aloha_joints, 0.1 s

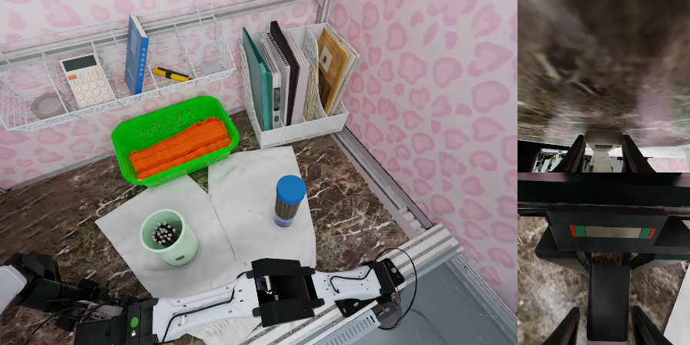R joints 74 147 128 -38 17 20, 209 284 40, 40 44 -80, 75 -66 1, 51. L joints 14 112 68 -71 16 -32, 242 319 16, -33 -36 -87, 76 -65 -2, 36. Camera 39 0 744, 47 -23 -85, -44 -90 0
[0.249, 1.959, 1.193, -1.236, 0.271, -0.566, 0.38, 1.298, 2.563, 2.242, -0.657, 0.289, 0.355, 0.55]

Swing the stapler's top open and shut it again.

[0.249, 1.959, 1.192, -1.236, 0.271, -0.566, 0.00, 1.298, 2.556, 2.233, -0.659, 0.290, 0.359, 0.53]
